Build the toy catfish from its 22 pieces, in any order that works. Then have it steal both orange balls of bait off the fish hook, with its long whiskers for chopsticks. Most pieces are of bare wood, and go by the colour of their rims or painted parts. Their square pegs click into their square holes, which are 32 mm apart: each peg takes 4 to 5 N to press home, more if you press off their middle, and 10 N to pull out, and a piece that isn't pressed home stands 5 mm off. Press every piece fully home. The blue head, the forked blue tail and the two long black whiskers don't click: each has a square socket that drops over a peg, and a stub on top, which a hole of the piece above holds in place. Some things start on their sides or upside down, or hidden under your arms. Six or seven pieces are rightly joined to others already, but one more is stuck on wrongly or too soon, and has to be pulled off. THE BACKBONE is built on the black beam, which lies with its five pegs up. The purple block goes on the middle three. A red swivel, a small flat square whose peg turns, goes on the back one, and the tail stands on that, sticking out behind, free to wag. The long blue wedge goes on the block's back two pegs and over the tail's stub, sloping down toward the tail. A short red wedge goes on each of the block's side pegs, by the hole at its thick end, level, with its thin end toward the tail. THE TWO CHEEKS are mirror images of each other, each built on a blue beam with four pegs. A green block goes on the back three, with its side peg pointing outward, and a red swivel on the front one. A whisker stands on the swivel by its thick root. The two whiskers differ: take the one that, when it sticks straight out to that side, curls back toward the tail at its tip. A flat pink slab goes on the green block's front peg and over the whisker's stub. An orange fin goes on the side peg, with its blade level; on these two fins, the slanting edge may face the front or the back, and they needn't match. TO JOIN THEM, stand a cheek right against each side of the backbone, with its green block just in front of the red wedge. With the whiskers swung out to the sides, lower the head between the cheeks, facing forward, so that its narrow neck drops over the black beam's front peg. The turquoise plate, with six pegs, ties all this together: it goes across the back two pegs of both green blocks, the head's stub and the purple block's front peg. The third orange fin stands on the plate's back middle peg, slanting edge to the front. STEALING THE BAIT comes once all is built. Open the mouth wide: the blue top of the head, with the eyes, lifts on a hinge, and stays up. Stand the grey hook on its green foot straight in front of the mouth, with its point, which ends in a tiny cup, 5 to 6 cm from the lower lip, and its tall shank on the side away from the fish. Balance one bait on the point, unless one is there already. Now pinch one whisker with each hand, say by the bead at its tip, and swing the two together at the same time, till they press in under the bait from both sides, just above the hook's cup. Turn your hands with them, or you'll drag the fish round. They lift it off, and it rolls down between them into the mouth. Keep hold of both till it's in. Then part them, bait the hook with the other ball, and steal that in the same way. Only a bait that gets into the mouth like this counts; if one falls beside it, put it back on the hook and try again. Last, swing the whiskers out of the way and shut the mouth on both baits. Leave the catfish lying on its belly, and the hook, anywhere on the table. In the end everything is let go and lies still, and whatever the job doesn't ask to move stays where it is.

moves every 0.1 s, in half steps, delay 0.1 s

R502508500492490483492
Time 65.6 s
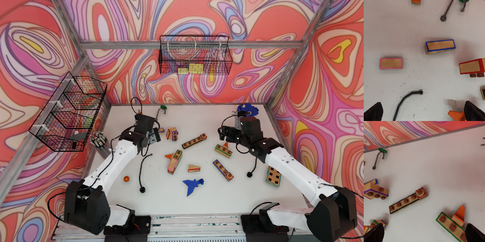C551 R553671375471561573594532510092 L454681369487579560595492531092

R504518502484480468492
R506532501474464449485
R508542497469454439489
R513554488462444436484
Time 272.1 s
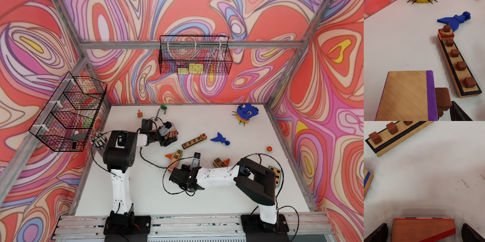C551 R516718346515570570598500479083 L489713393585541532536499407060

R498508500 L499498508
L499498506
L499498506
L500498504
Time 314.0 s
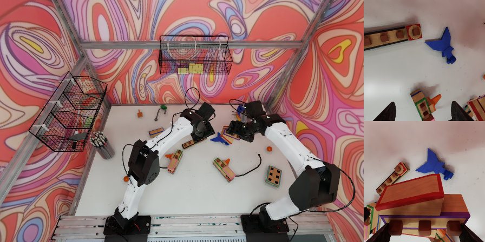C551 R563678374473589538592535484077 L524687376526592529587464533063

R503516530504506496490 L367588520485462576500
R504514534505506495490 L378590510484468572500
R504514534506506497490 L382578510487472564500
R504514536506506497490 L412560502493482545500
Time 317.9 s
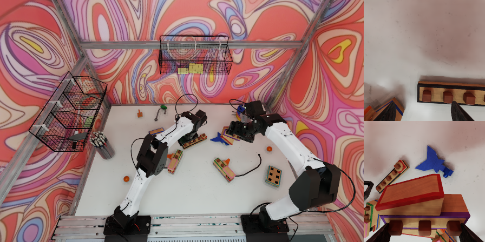C551 R563677373473589537592535484077 L502709381481595524585504552063

R504516536506506497490 L498484484497500506500
R504516536506506497490 L504468483
R504516536505506495490 L503484490
R504516536505506495490 L498508496
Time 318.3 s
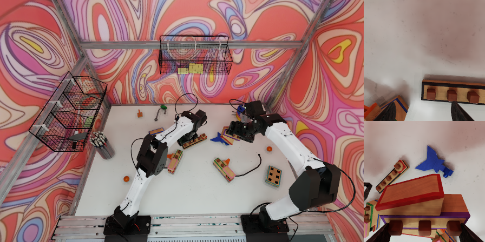C551 R563677373473589537592535484077 L501706381480595524585505553063

R504516536505506495490 L495522493
R504516536506506497490 L499518492
R504516536506506497490 L505506495
R502514532506506497490 L506502497
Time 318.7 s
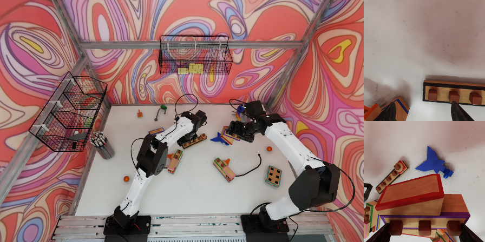C551 R563678374473589537592535484077 L501708381479595523585507553063

R503512528506506497490 L505502495
R503512526506506497490 L505502495
R503512526504506498490 L505502495
R503512524504506498490 L504502496
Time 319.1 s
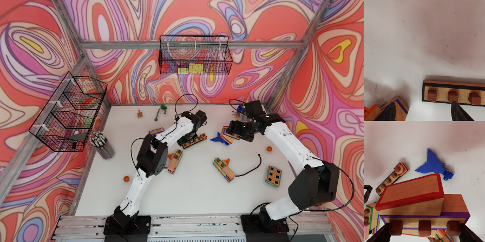C551 R563678374474589538593534484077 L501708381479595523585506553063

R503514522504506498490 L505502495
R503514522504506498490 L505502495
R503514524504506498490 L505504495
R505514522502506498490 L505502495
R505514522502506500490 L505502495
R503514522502506500490 L505502495
R503514522 L504502496
R503514522 L504502496
R503514522 L504502496
R503514522504504498490 L507488491
R503514522502504498490 L511472489498502500500
R502512518 L505488493
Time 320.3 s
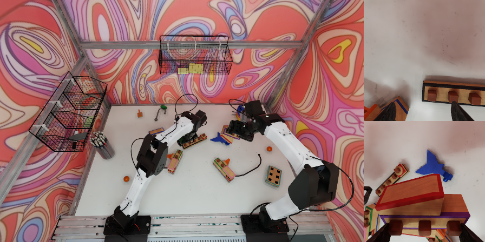C551 R563678375474588539593534484077 L501707381479595523585506553063

R502510516 L502510498
R502508516 L499522494
R502508516 L501518494
R502508514 L505510495
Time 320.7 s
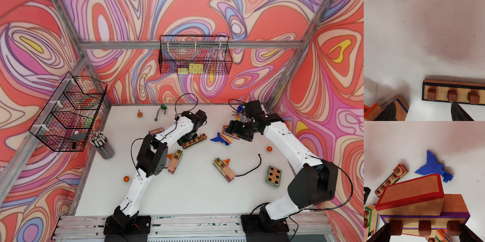C551 R563679375474589538593534484077 L501708381479595523585506553063

R502506514 L505506495
R502506514 L504506496
R502506514 L503506494
R502506514 L503508494
R502506514 L505508493
R502506514 L503508494
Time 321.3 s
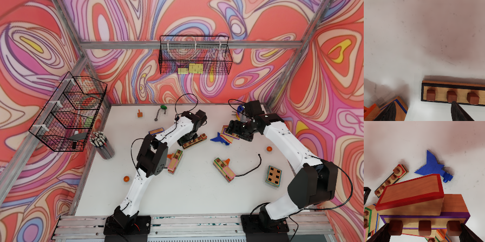C551 R563679376474589538593534484077 L501708381479595523585506553063

R501504512 L503506494
R501500508 L503506494
R500498504 L503506492
L503506492
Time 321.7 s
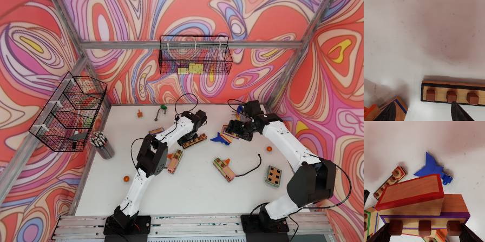C551 R563680377475589539593534483077 L501708381479595523585506553063

L503506494
L503508494
L500522496
L498534500
L498536500
L498534504
L497532506
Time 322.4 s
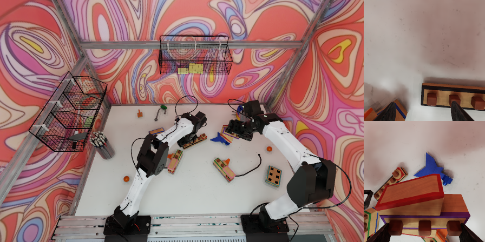C551 R563680377475589539593534483077 L501712381479595523585506553063

L495530505
L493530505
L494524503
L496524502
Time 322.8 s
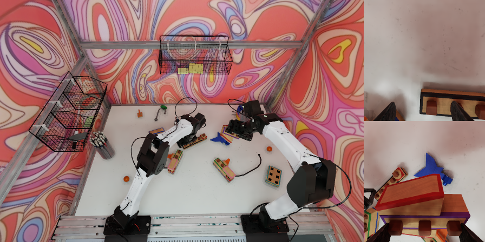C551 R563680377475589539593534483077 L500715382479595523585506553063

L496524502
L494526501
L494522501
L496518498
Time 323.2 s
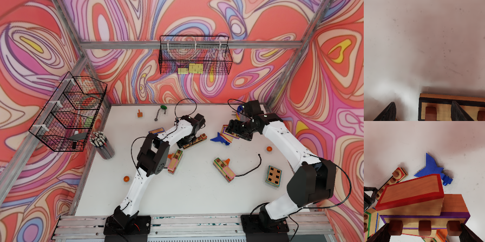C551 R563680377475589539593534483077 L500717382479595523585506553063

L498512498
L498510498
L498510496
L498510496
L498510496
L498510496
L498510496
L498510496
L498510496
L496510496
L498510496
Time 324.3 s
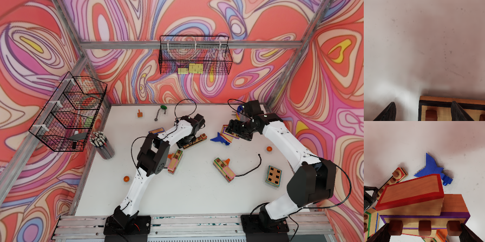C551 R563680377475589539593534483077 L500717383479595523585506553063

L498508496
L498506496
L498506496
L498506496
L500506496
L500504496
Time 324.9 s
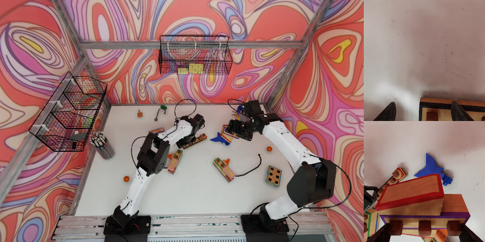C551 R563680377475589539593534483077 L499718383479595523585506552063

L500504496
L502504496
L502504496
L500504496
L502504496
L499504494
L497504494
L497506494
L499504494
L501502494
L501502494
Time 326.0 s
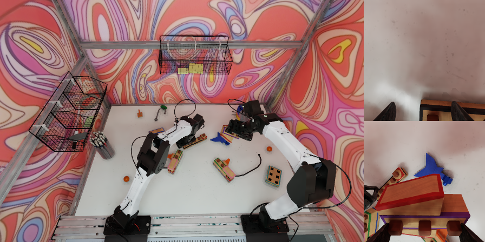C551 R563680377475589539593534483077 L499718383479595523585506552063

L501502494
L499502494
L501502494
L501502494
L501502494
L501502494
L501502494
L499502494
L499502494
L499502494
L501502492
L501502494
L499502494
L501502492
L501502494
L499502494
L501502492
L501502494
L499502494
L501502492
L501502494
L501502492
L501502494
L499502494
L507472493500502498500
L513442492504502496500
L517428490
L517416492505500495500
L518432496505500495500
L513452494505500495500
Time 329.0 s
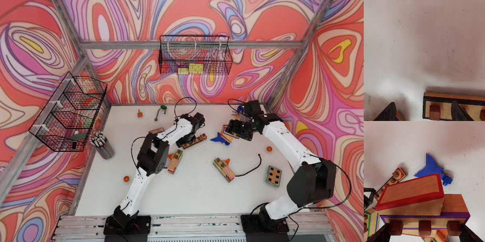C551 R563680377475589539593534483077 L500713382478595521585508552063

L507472495504500498500
L506480497
L506484497504498498500
L506488497
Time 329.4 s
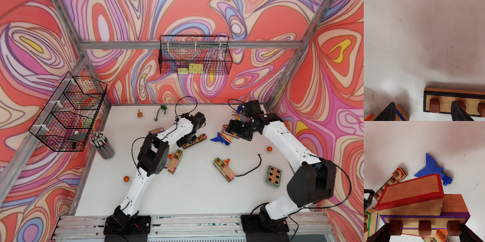C551 R563680377475589539593534483077 L499714381477595520585510551063

L508484501
L506484501
L508482503506498497500
L508482503506498497500
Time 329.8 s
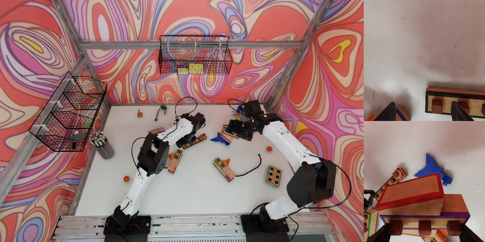C551 R563680377475589539593534483077 L499714380477595519585510551063

L508480503505498495500
L508480503505498495500
L508480503505498495500
L508480503506498497500
L508480503506498497500
L508480503506498497500
L509480505506498497500
L509480505506500497500
L509480505506500497500
L509480505505500495500
L509480505505500495500
L509480505506500497500
L509480505506500497500
L509480505506500497500
L509480505506500497500
L509480505506500497500
L509480505506500497500
L507482505506498497500
L503486506506498497500
L500488504
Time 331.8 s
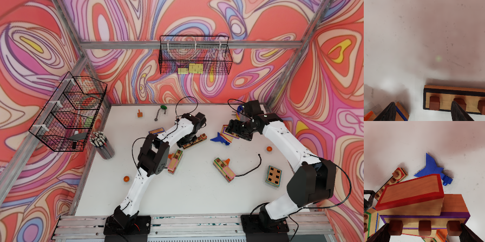C551 R563680377475589539593534483077 L500713380478595520585509551063

L500488504
L500488504
L498488504
L498488504
L500488504
L500488504
L500488504
L498488504
L500488504
L500490504
L500488504
L500490504
L500488504
L500488504
L498490504
L498488504
L500488504
L500490504
L500488504
L498488504
L500490504
L500490504
L500490504
L500490504
L500490504
L498490504
L498490504
L498494502
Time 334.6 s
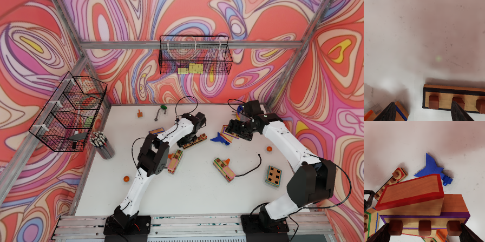C551 R563680377475589539593534483077 L500712381478595521585508552063

L498498502
hold
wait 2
L514508502502504496500
L529512503501506492500
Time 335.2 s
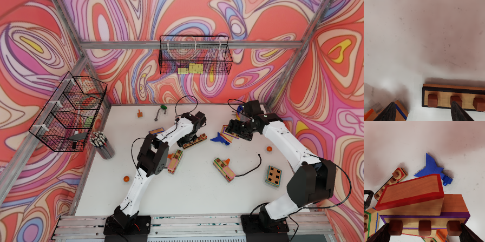C551 R563680377475589539593534483077 L501711381479595522585507552063

L534514502501508490500
L534522500499508490500
L528528501497508490500
L524532501495508491500
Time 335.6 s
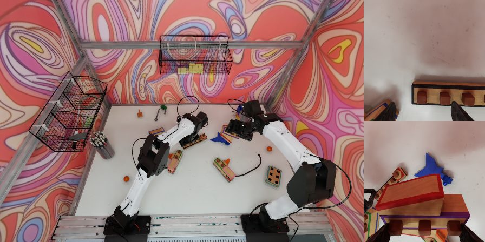C551 R563680377475589539593534483077 L505711382483595525586502550063

L520536500493508493500
L516536496493506495500
L510540497494506497500
L505546495492506499500
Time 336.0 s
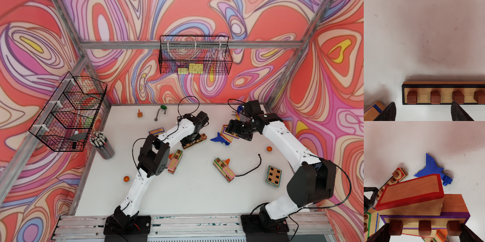C551 R563680377475589539593534483077 L507712383487596527587498549063

L504546496492504499500
L504542496492504499500
L502540496492504501500
L499538494492504501500
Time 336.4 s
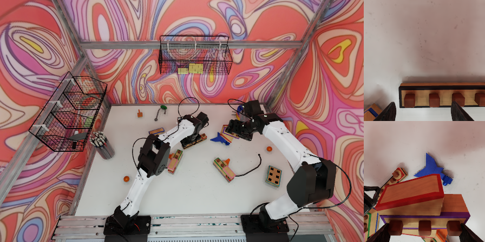C551 R563680377475589539593534483077 L507713383488596527587497549063

L499536494490504501500
L499536492490504501500
L499534492490504501500
L499534492490504501500
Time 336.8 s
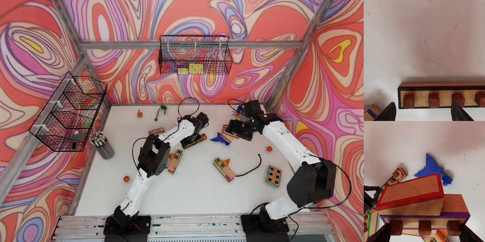C551 R563680377475589539593534483077 L508714383488596527588497548063

L499534494490504501500
L501534492490504501500
L501534492492504503500
L499534492492502503500
L499534494492502503500
L497534494492502503500
L497534494492502503500
L497534494492502503500
L497534494490502503500
L497536492490502503500
L497534492490502503500
L499534492492502503500
L499532492492502503500
L497532492492502503500
L497532494492502503500
L497532494492502503500
L497532494492502503500
L497532494492502503500
L497532492492502503500
L499530494492502501500
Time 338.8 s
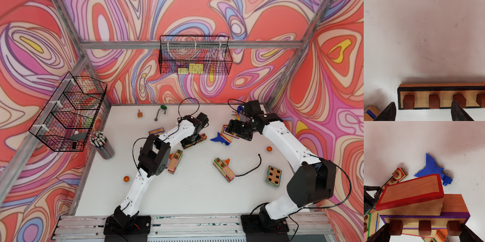C551 R563680377475589539593534483077 L507715383488596526588498548063

L499522494494502501500
L502514496
L502510496
L500510496
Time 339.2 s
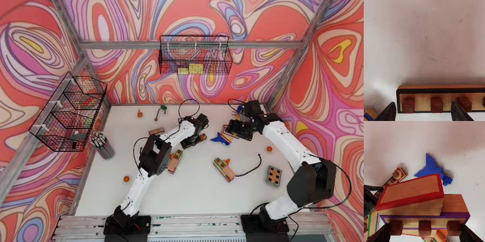C551 R563680377475589539593534483077 L508717382488596524588499547062

L500512496
L500510496
L500510496
L500510498
L500510498
L502510496
L502510496
L500510496
L500510498
L498510498
L500510498
L500510498
L502510498
L500510498
L500510498
L500510498
L502510496
L502510496
L500510498
L500510498
L500510498
L500510498
L500508498
L500508498
L500508498498502500460
L500508498498500500460
L500508498498500500460
L500508498498500500460
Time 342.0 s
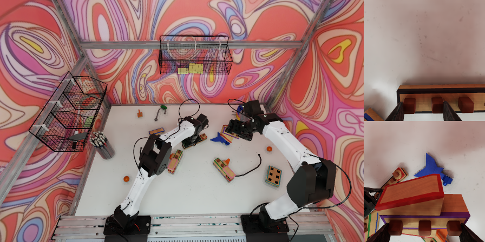C551 R563680377475589539593534483077 L508717382488596524588499547044

L500508498498500500460
L502476500500500498490
L504444504502500498490
L505394495502510496490
L505354491502520496490
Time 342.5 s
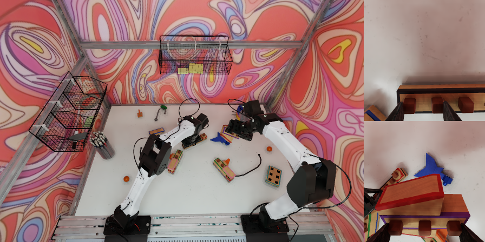C551 R563680377475589539593534483077 L508712383488596525589499546044

L500354468494548499490
L494358446488570503490
L492396430487590506490
L494424428486600504490
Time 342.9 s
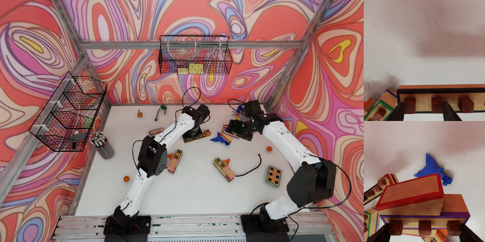C551 R563680377475589539593534483077 L508695378495597522599502516044

L500448428490606501490
L506462433492610497490
L513468438497612492490
L520466447501612488490
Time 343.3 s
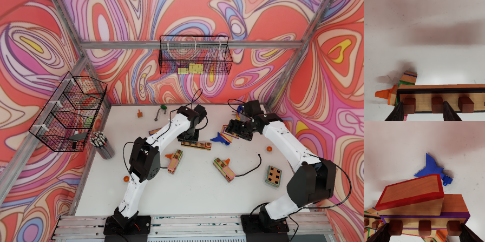C551 R563680377475589539593534483077 L505694367500599513596503472044

L524466449506612483490
L526466451510612481490
L524474449512612479490
L526478451514612478490
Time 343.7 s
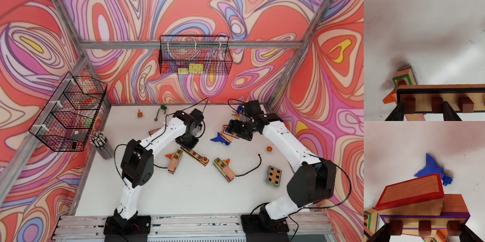C551 R563680377475589539593534483077 L505694359509599507569499428044

L527498453517612476490
L531516452519612474490
L530552460517596474490
L533574474517580474490
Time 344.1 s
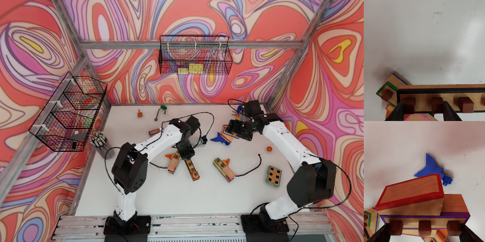C551 R563680377475589539593534483077 L504701350517599500525496403044

L534574494515552476490
L535562508512532479490
L538526516512516480490
L534510514508510483490
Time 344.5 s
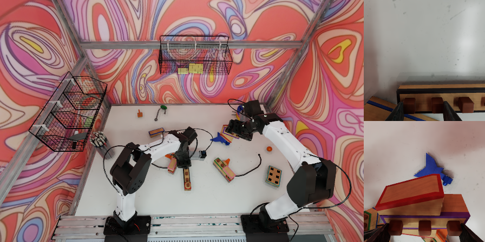C551 R563680377475589539593534483077 L505714348521598500505499400044

L525496507505506487490
L520492502501504488490
L518494498499504490490
L516494496497504490490
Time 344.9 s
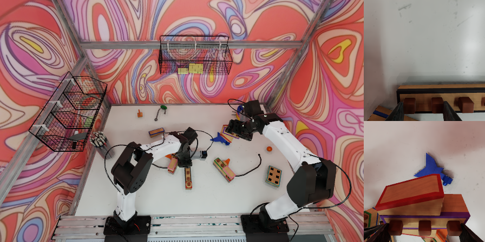C551 R563680377475589539593534483077 L506715349523597502503501400044

L515494494497502492490
L513494494497502492490
L514494496497502492490
L514494496497502492490
L514494496497502492490
L514494496497502492490
L514494496497502492490
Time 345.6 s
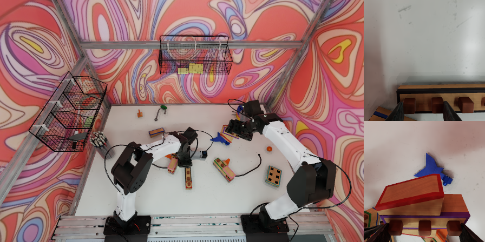C551 R563680377475589539593534483077 L506715349524597501503500400044

L512494497499502494490
L510496499
L508496501
L506496499
